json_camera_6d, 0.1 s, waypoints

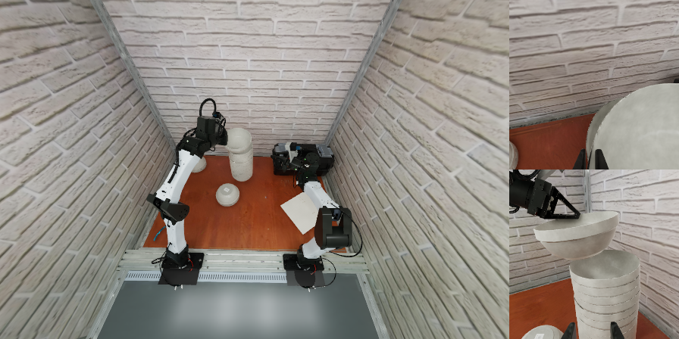R 100 -73 743, -88 -42 22, 47 -66 59, 23. L -163 -184 755, 20 -40 89, 98 15 -14, 6. Camera 877, 1 -64 -77
{"right": {"position": [0.100, -0.073, 0.743], "rotation": [0.100, -0.620, -0.778, 0.469, -0.661, 0.586], "gripper": 0.023}, "left": {"position": [-0.163, -0.184, 0.755], "rotation": [0.080, -0.901, -0.426, 0.977, 0.155, -0.144], "gripper": 0.006}}

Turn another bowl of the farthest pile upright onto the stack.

{"right": {"position": [0.100, -0.074, 0.740], "rotation": [0.101, -0.603, -0.791, 0.470, -0.672, 0.573], "gripper": 0.024}, "left": {"position": [-0.163, -0.194, 0.799], "rotation": [0.000, -0.911, -0.413, 0.991, 0.054, -0.118], "gripper": 0.000}}
